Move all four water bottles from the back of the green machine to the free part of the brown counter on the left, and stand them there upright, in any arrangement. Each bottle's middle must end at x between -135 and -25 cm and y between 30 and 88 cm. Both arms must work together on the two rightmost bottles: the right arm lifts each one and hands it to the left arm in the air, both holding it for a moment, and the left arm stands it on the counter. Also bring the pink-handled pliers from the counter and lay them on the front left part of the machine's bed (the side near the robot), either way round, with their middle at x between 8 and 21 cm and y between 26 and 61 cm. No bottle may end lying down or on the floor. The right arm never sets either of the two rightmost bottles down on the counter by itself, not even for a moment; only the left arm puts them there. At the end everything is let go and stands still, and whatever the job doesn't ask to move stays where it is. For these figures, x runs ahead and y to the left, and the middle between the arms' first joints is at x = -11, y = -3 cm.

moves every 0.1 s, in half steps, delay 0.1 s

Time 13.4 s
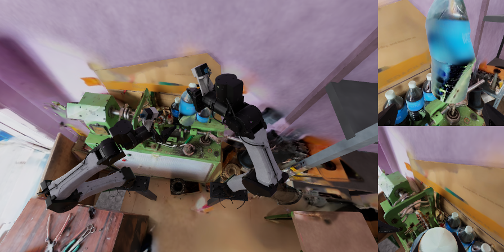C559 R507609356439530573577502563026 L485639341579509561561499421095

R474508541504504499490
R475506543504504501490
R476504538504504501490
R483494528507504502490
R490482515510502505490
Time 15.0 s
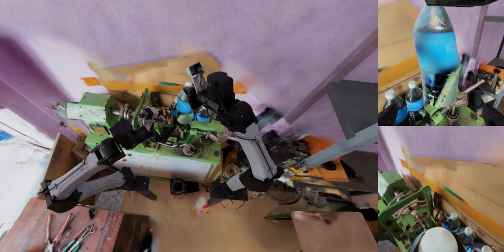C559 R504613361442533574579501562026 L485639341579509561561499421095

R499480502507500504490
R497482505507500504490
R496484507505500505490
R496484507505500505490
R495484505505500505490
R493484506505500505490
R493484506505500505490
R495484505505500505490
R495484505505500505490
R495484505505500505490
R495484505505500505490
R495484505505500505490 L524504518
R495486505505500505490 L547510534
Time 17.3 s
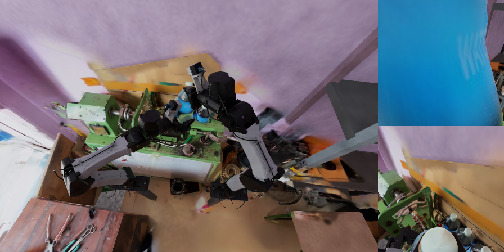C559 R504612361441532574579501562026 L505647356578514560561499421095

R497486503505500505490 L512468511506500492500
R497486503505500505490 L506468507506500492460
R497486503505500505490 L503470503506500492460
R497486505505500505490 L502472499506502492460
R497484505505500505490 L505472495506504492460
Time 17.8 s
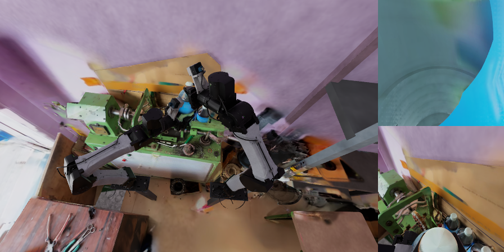C559 R504612361441532574579501562026 L506647358577514562563500422071

R497484505505500505490 L505472495506504492460
R497486505505500505490 L505472496506504492460
R497484503505500505490 L505470495506504492490
R497484503505500505490 L505470496505504490490
R497484503505500505490 L505468496505504490490
R497484505505500505490 L505468495505504490490
R497484503505500505490 L505466495505504490490
R497484503505500505490 L503466495507504490490
R497484503505500505490 L505464495507504490490
R497486503505500505490 L503462495507504490490
R497486503505500505490 L503462495507504490490
R497486503505500505490 L503460495507504490490
R497486503505500505490 L503460495509504487490
R497486503505500505490 L503458495509504487490
R497486503505500505537 L503458495509504487490
R497486503505500505537 L503458495509504487490
R499490502503500503529 L503458495509504487490
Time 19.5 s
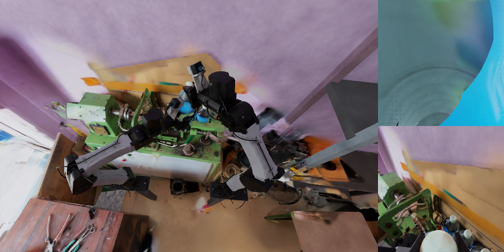C559 R504604362440520577579501562061 L507650358577518561562500421071

R500546500484500488500 L496432495515502479490
R492586509473500479500 L493404496523498471490
R489602513468500474500 L491396498524498468490
R489600512468500474500 L492396500524498468490
R510588485470500475500 L494400500523498471490
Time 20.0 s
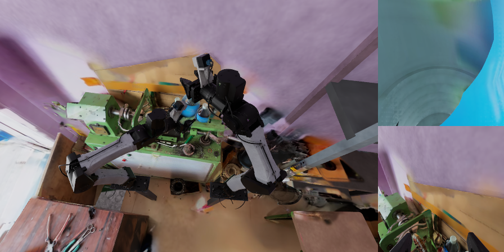C559 R504600362439514578579501561062 L507653357578523559560499420071

R535568455476500480500 L497412503521498473490
R540544449484500486500 L499430504517498479490
R556518428489500491500 L502448506512498484490
R564504419491500492500 L502462506509498489490
R568510412489500491500 L501470504506498492490
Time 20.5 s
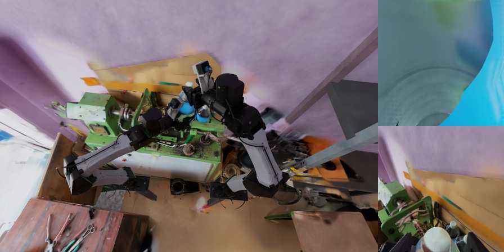C559 R509604355440521577579501562062 L506645357579512560560499420071

R554520433489500491500 L501478504506498492490
R563540453487510489510 L487470499505496495490
R573558473484520488510 L476462494503496497490
R579572484482524487505 L468456490
R584570488484528488509 L451444483501494498490
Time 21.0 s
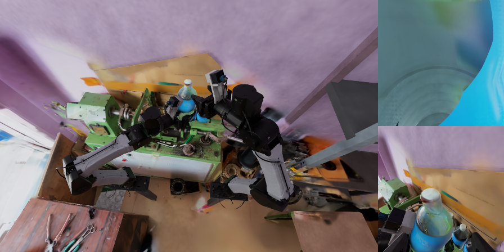C559 R519606347444523579582501558071 L505640357579509561561499421071

R585566486485530490509 L438438480500492500490
R587564484487530491505 L432444482499490502490
R587558485488532493510 L431450484495488505490
R587558485488532493510 L434462486492488509490
R584554487488530495505 L438476488489488512490
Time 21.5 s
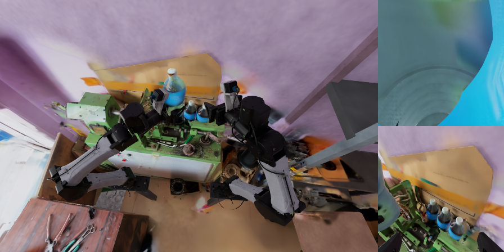C559 R534615347460528587591501541089 L492621352576501565565499424071

R561544487490522495500 L461506494487492514490
R559544487490520495505 L462510496485492515490
R561546487490522495505 L462510496484492517490
R569552487488524495500 L456502498484492517490
R553542483491518496500 L466506499487494514490
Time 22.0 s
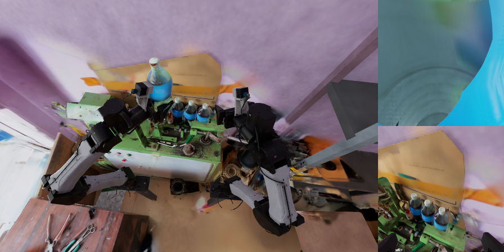C559 R547622347477531592597501524094 L481610349571502570570499429071

R543536482491512496500 L475510499489496512490
R534534482491510496500 L485522500485498515490
R530534483491508496500 L491528505484498515490
R529534484491508496500 L494528508485498515490
R523534485491506496500 L501532512485500515490
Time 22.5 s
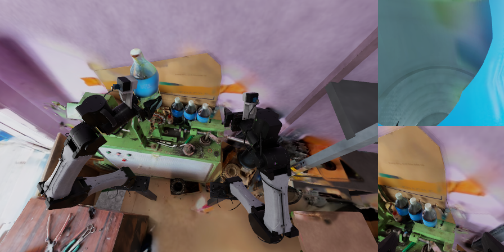C559 R555625345486531594599502514094 L473602346568501574574499432071

R518528482493504496500 L509538516484500515490
R515524481493502496500 L513542517484502515490
R516522483493502496500 L516542518484502515490
R514524484491502496500 L514542521485502515490
R512526484491502496500 L514540521485500513490
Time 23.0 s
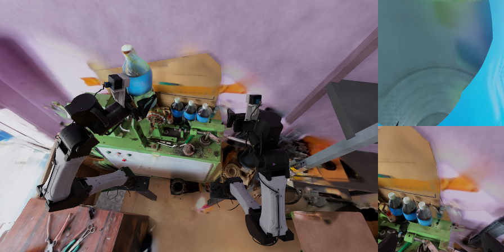C559 R558627345490531595599502510094 L469600344567502575575499433071

R508526483491500496500 L519542522487502512490
R505524482493500496500 L523544521487502512490
R503520482493498496500 L526546524487502512490
R501518483493498496500 L526546524487502512490
R502516485493498496500 L526544524487502512490
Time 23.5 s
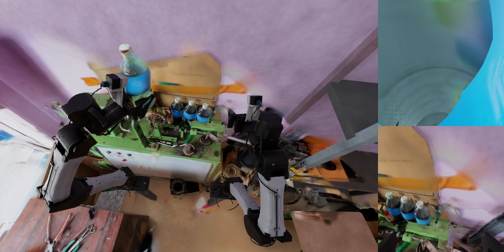C559 R559628345491531594600502509094 L468599344566502575575499434071

R501518483493498496500 L526542524487502512490
R502518485493500496500 L523540521488502510490
R501518487491500498500 L516532514490502509490
R502516493491500498500 L507518504495502504490
R503512497494500500500 L502508499
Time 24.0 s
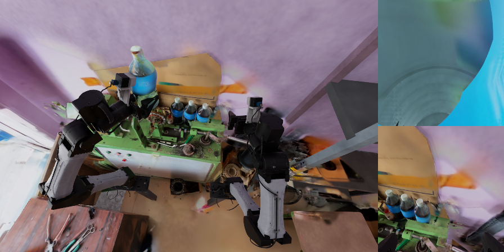C559 R559629343490533594600501510094 L471605347566510574575499433071

R500506500
hold
hold
L496492499
L495490497
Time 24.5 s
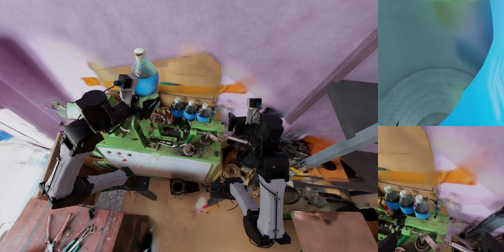C559 R560630343491535593600501510094 L472606347567512573574499433071

L496490499
L498492499
L500494500
L501494502
L503494503
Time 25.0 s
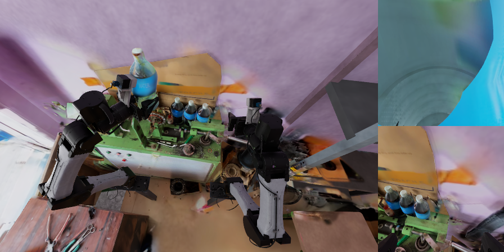C559 R560630343490535593600501510094 L471606347567511574574499433071

L502496506
L498496515502496499490
L494498531502490499490
L489500549502484499490
L485502571502478499490
L478506590502472499490
L468508605502468499490
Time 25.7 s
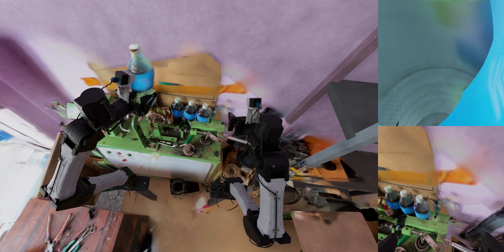C559 R560630343490535593600501510094 L467607355558512581581499442071

L451510614504464499490
L433508621506460498490
L413506625508456498490
L393506626510452497490
L369508625512450497490
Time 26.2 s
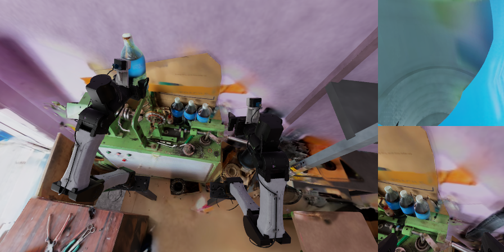C559 R560630343490535593600501510094 L451613380530515594595499469071

L342512618512446499490
L316514607512442499490
L295516590515442500490
L275518571515440502490
L255520545516438504490
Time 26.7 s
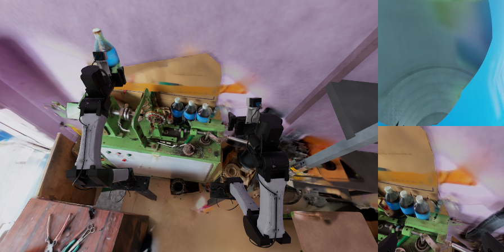C559 R560630343490535593600501510094 L411624401489517598599499512071

L242522515516436504490
L234524485516436506490
L228526451515436508490
L229526417515434510490
L238528383514436513490
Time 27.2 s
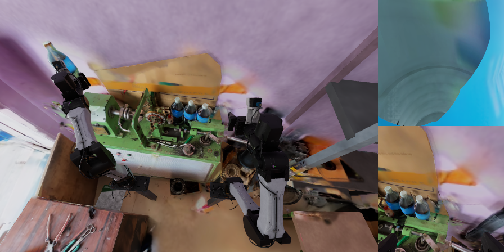C559 R560630343490535593600501510094 L353640396444518581582499557071

L252530352514436513490
L269528325513436515490
L292528302511438516490
L318526284509440518490
L343526270507442519490
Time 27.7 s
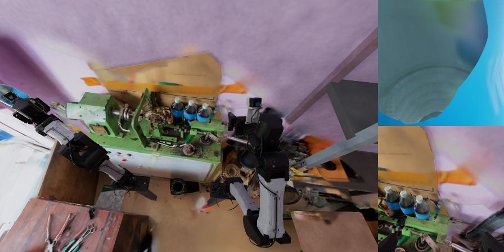C559 R560630343490535593600501510094 L303657357413518547547499588071

L370524263507444519490
L396522261505446519490
L425518266503450518490
L448516276501452518490
L469512288501456518490
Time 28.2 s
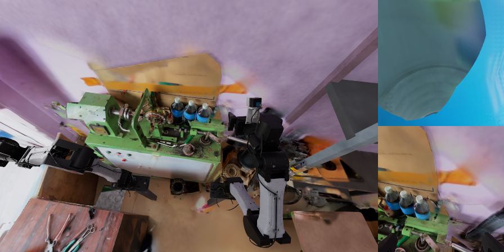C559 R560630343490535593600501510094 L282672305402517509509499600071

L484508305499460519490
L496504324499464517490
L506500346498470515490
L511494372498474515490
L511490401496480516490
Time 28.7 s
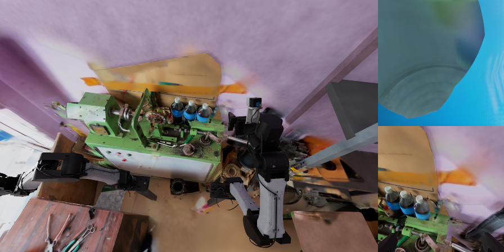C559 R560630343490535593600501510094 L281681266403516482482499598070

L509484431496486514490
L505480459496492514490
L500474485497498511490
L496472501497500511490
L495472505497502511490
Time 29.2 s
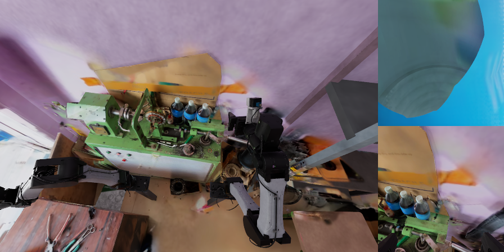C559 R560630343490535593600501510094 L283682256404514474474499597070

L495472505497502511490
L497474505496502509490
L497476505498502509490
L497480505498502507490
L497480505498500507490
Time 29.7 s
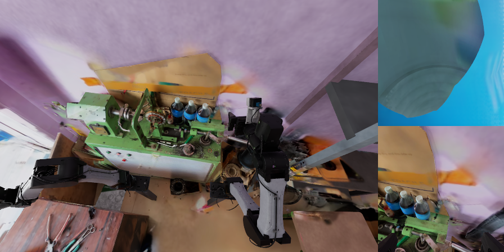C559 R560630343490535593600501510094 L283682256404512474474499597070

L497480503498500507490
L497480503498500507490
L497480503498500507490
L497480503498500507490
L499480502498500507490
L498480501498500507490
L498480499498500507490
L499480498498500507490
L499480498498500507490
L499510498498500507490
L499540498498500507490
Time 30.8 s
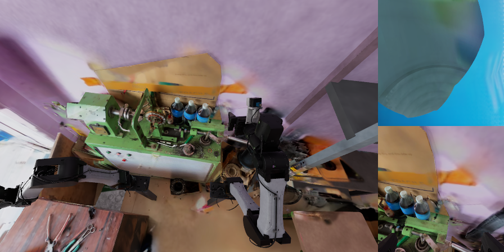C559 R560630343490535593600501510094 L283681256404512475475499597070

L499572498498500507490
L502580499
L504598499
L506596498
L506588500
